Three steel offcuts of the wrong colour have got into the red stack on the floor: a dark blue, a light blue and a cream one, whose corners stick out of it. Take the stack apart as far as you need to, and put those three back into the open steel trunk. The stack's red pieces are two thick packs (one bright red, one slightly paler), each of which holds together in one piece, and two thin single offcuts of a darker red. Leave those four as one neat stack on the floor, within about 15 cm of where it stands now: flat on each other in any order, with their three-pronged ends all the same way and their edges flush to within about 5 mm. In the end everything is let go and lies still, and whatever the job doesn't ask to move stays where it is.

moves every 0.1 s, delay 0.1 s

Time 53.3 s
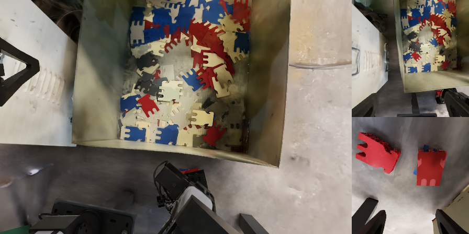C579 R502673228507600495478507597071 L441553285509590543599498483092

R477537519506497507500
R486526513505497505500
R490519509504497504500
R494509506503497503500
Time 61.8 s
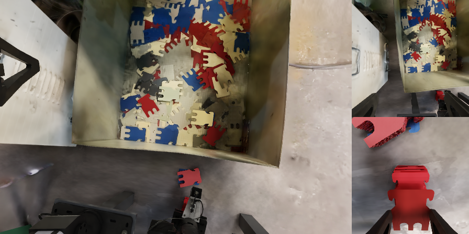C579 R497683202500600500596500474053 L441553285509590543599498483092

R501505503
R502509506
R502513507
R504517507
R508518505
R505516504
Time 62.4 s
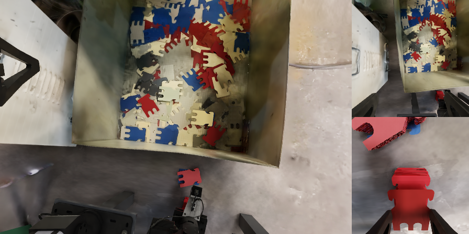C579 R498685203500600500597500474053 L441553285509590543599498483092

R502512503
R502511503
R504510503
R505509503
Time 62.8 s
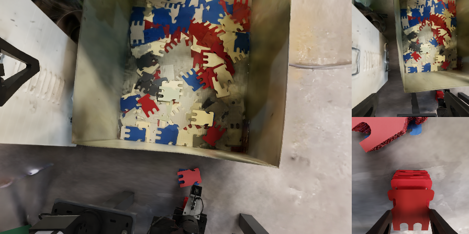C579 R497686203499600500597501474053 L441553285509590543599498483092

R506508502
R506508502
R505507502
R502504501
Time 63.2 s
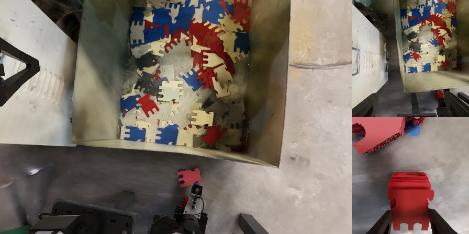C579 R498687203500600500597500474053 L441553285509590543599498483092

hold
hold
hold
hold
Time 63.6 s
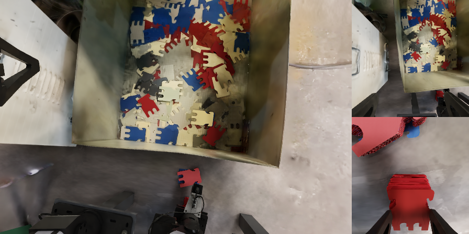C579 R498688204500600500597500474053 L441553285509590543599498483092

hold
R500500501
R499500502
R499500502
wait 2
R502500500
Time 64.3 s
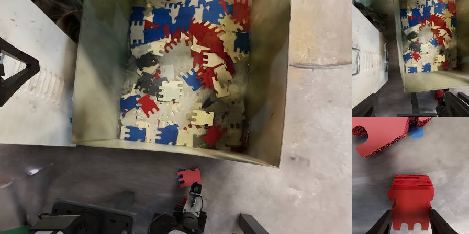C579 R497688204499600500597501474053 L441553285509590543599498483092

R502500500
R502500500
R503500500
R503500500
R503500499
R502500499
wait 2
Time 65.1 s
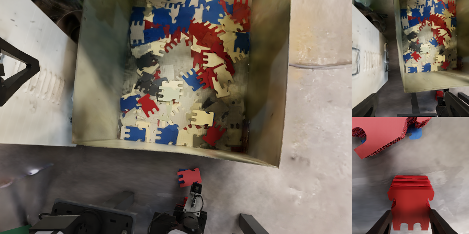C579 R498688204500600500597500474053 L441553285509590543599498483092

hold
hold
hold
R500500500500500500519
R500500500500500500519
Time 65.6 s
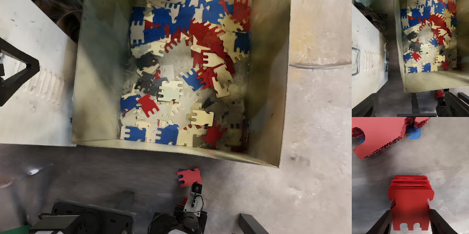C579 R498688204501600500597499474060 L441553285509590543599498483092

R500500500500500500511
hold
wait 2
R496497500
R493493501500500502500
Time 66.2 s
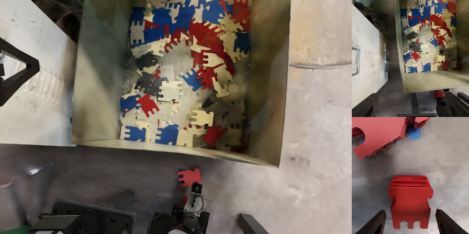C579 R498688204501600500597499474071 L441553285509590543599498483092

R495482502500494502500
R497470503501487502500
R495466509501472503500
R498469514501461502500
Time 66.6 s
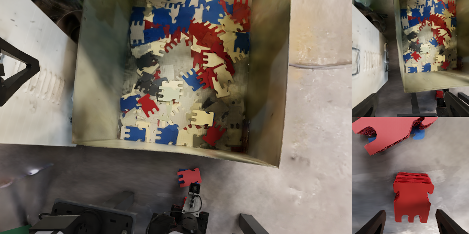C579 R496682205499600500599501484071 L441553285509590543599498483092

R502480518501452500500
R504486519501447499500
R502490519501444499500
R499491519501442500500
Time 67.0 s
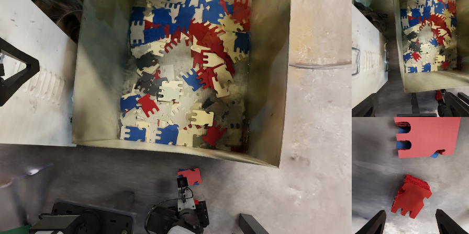C579 R498679211501600500596499528071 L441553285509590543599498483092

R496492520501441501500
R493492521501441502500
R489492523501441503500
R486492524501441504500
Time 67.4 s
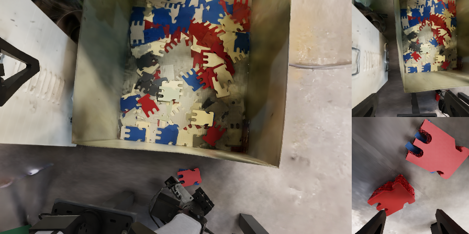C579 R500679216504600499568498573071 L441553285509590543599498483092

R486492526501441504500
R487493527501441503500
R487495529501441503500
R488497531502441503500
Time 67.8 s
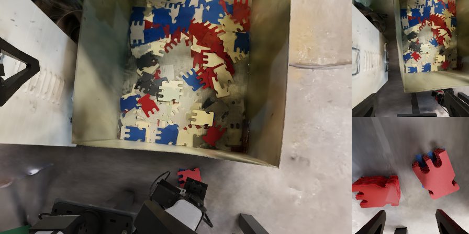C579 R499679222504600499520500598071 L441553285509590543599498483092

R490505532502454503500
R494514531501467502500
R496519521500480501500
R499520511500487501500
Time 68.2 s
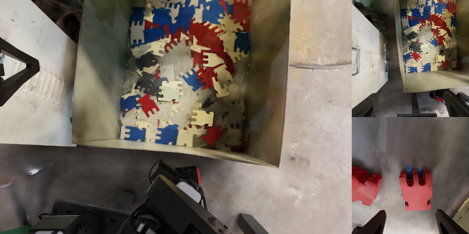C579 R497682232502600501485500599071 L441553285509590543599498483092

R498512504500492502500
R494506504501495503500
R490501507502498504500
R489500508502499505500
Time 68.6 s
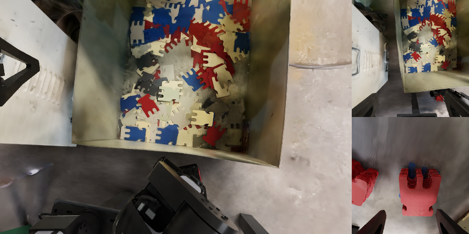C579 R499685231505600499479502598071 L441553285509590543599498483092

R490500507502499505500
R491500506502499504500
R492500505502500504500
R494500503501500503500
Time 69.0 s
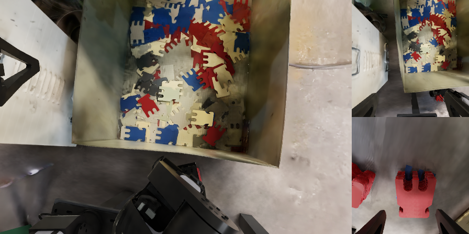C579 R497685232503600500478500598071 L441553285509590543599498483092

R496500502
R498500501
hold
hold
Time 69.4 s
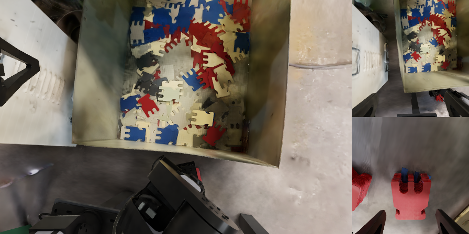C579 R496685233501600502478499598071 L441553285509590543599498483092

hold
R500507500
R499513500
R500519499
R501519499
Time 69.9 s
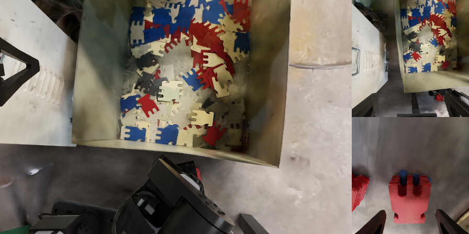C579 R496688233502600501478499598071 L441553285509590543599498483092

R500514499
R498509500
R498504500
R498502500
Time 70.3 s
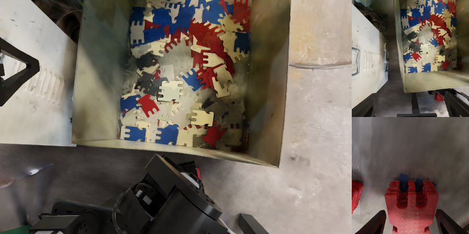C579 R496692233501600502478499598071 L441553285509590543599498483092

R500502499
R501501498
R501501498
R501501498
R501501497
R501501498
hold
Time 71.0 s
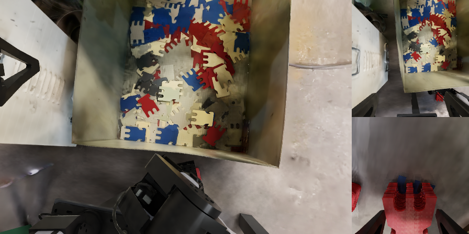C579 R496692233501600502478499598071 L441553285509590543599498483092

hold
hold
R500500499499501500472
R500500499499501500472
R500500499499501500486
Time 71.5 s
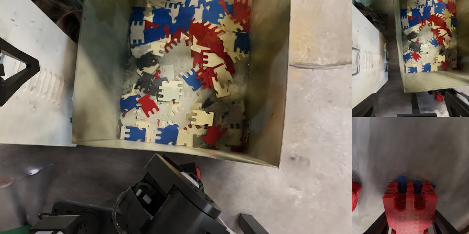C579 R496692233501600501478499598054 L441553285509590543599498483092

R500500500500501500490
R500500500500501500490
R500500500500500500490
R495496503501500502490
R490492507502500503490
R492481506502499503490
R494471504502497503490
R496456501502482502490
R496445499502467502490
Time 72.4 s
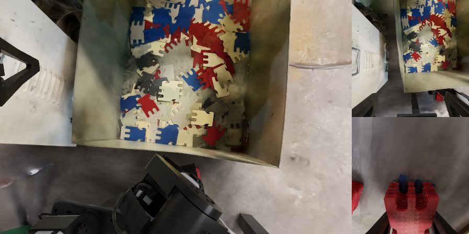C579 R496689233501600502475499597054 L441553285509590543599498483092

R497448491501455501490
R499458482501449500490
R502473470500445498490
R502482462500443497490
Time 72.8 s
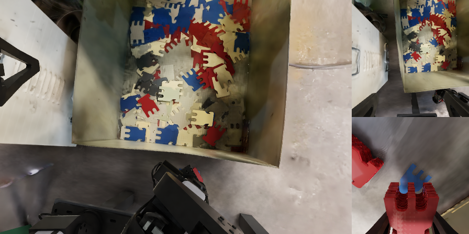C579 R497677229499600503438497578054 L441553285509590543599498483092

R502488457500443497490
R499489457501445499490
R495489461501460502490
R491490466502475504490
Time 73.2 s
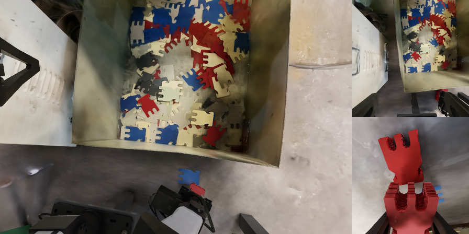C579 R500677213505600500406504535054 L441553285509590543599498483092

R489490475502488505490
R490491480502495505490
R491491489502500505490
R492491495502501504490
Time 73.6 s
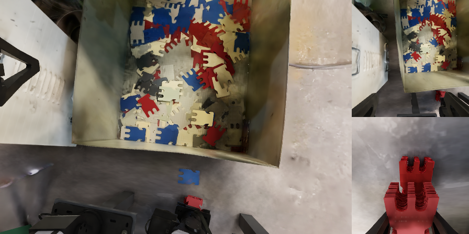C579 R499677205503600501403503524054 L441553285509590543599498483092

R494491499501501503490
R494491500501501503490
R495491500501500503490
R495491500501500503490
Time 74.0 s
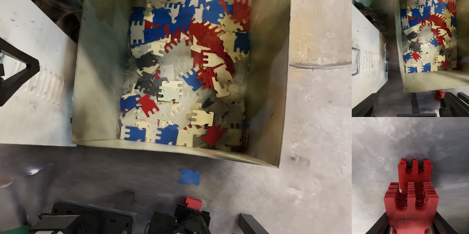C579 R499677205502600501403502525054 L441553285509590543599498483092

R495491500501500503490
R495494500
R497497500
hold
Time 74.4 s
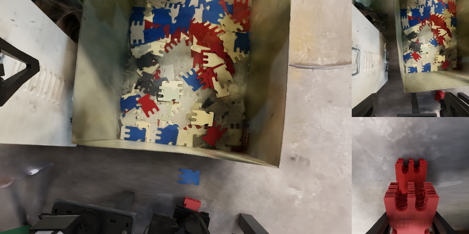C579 R497675205500600502403499525054 L441553285509590543599498483092

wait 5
R498506495
R497513489501501500490
R497516489
R502520491
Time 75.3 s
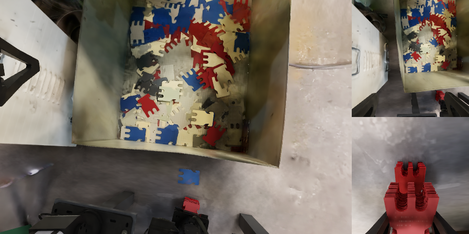C579 R496676202499600502403498524054 L441553285509590543599498483092

R503519498500503498490
R500517501
R498514502
R499513502
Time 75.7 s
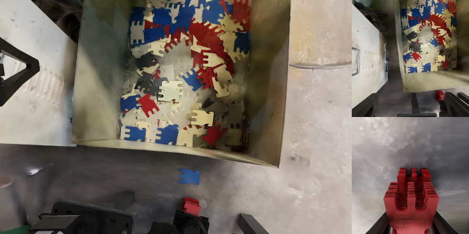C579 R497679201500600502403499525054 L441553285509590543599498483092

R501511502
R503511501
R504510501
R504510501
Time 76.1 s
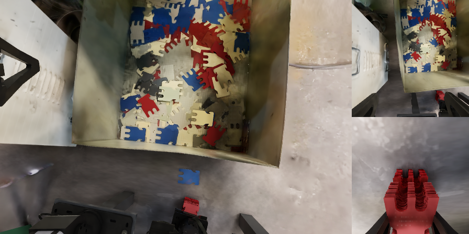C579 R496680201499600502403498526054 L441553285509590543599498483092

R504509501
R504509501
R504509501
R504509501
R504507501
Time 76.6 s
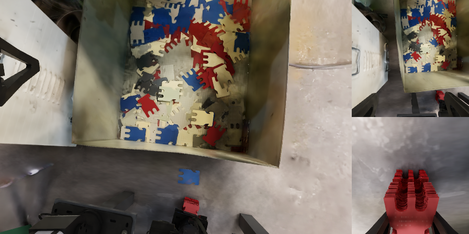C579 R497682201500600502403499526054 L441553285509590543599498483092

R502503501
hold
hold
hold
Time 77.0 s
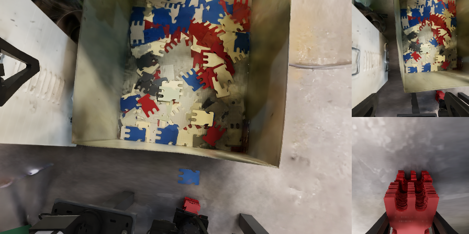C579 R497682201500600502403500526054 L441553285509590543599498483092

hold
R502500501
R502500501
R502500502
R502500504
R502500504
R502500503
R502500502
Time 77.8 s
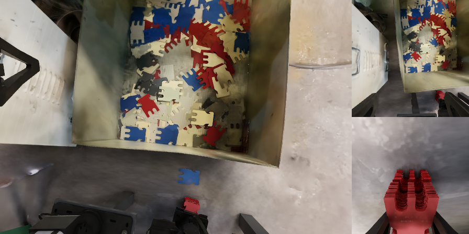C579 R497682202500600502404499527054 L441553285509590543599498483092

R502500501
R502500501
R502500501
R502500501
hold
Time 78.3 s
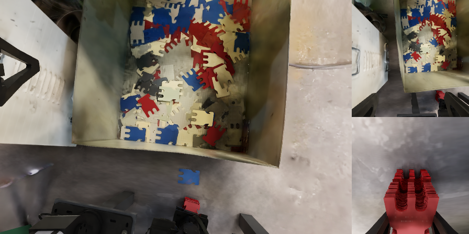C579 R497682202500600502404500527054 L441553285509590543599498483092

hold
hold
hold
R500500500500500500529
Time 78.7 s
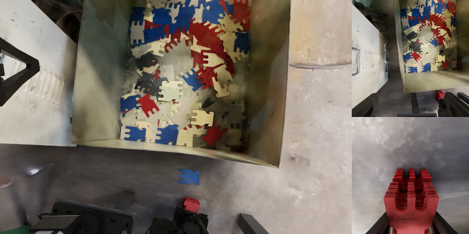C579 R497682202500600502403500526054 L441553285509590543599498483092

R500500500500500500529
R500500500500500500519
hold
hold
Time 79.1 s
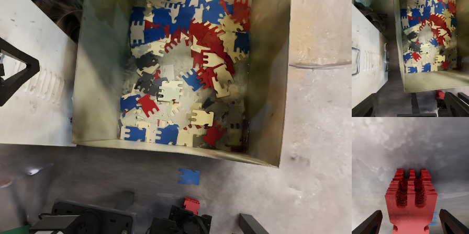C579 R497682202500600502403500526082 L441553285509590543599498483092

hold
R498498500
R496495501500500501500
R498481500
R499468500
R498457515500507501500
R503456529500514499500
R508472540499528497500
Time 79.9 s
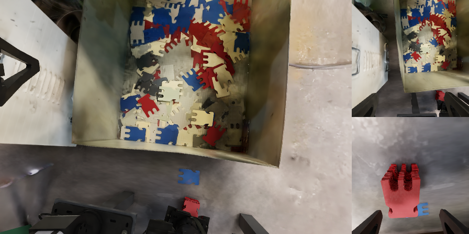C579 R493673205495600503405495530082 L441553285509590543599498483092

R512486539498536495500
R512496534496542495500
R503498533497546497500
R499503532498549499500
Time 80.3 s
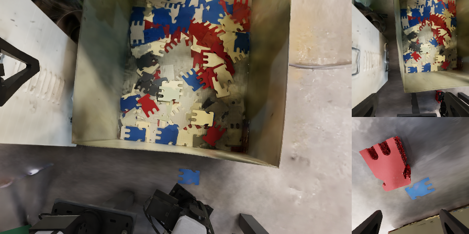C579 R496668221498600503425497567082 L441553285509590543599498483092

R500508530498551498500
R504520524497552498500
R505528519496553498500
R503538511497551498500
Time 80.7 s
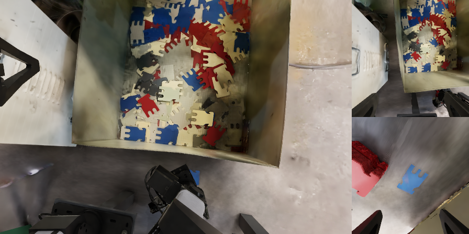C579 R496673231500600502466499594082 L441553285509590543599498483092

R498545508499549500500
R493544506501535502500
R492540506502523503500
R490530507502513504500
